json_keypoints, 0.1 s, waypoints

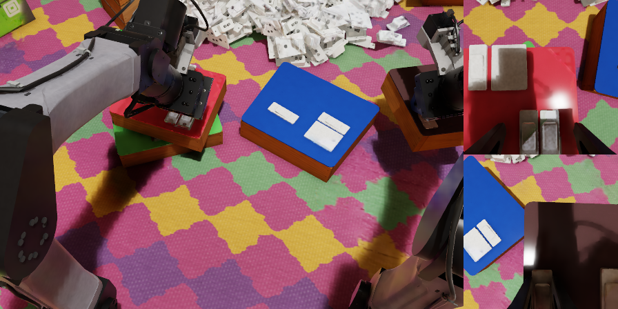R 330 -303 158, 47 11 -88, 22 -98 -1, 21. L 364 86 122, 46 -17 -87, -31 -95 2, 71. Camera -124 -3 710, 54 1 -84, 1 -100 0
{"right": {"points": [273.9, -316.7, 263.5, 325.4, -283.0, 158.4, 334.4, -323.2, 158.0]}, "left": {"points": [308.1, 106.7, 226.5, 349.6, 42.6, 123.3, 378.0, 129.3, 121.2]}}

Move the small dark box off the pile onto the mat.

{"right": {"points": [272.1, -342.3, 219.5, 327.6, -328.2, 113.6, 329.2, -348.1, 113.7]}, "left": {"points": [308.6, 106.1, 224.1, 351.3, 42.7, 120.9, 378.8, 129.9, 119.2]}}
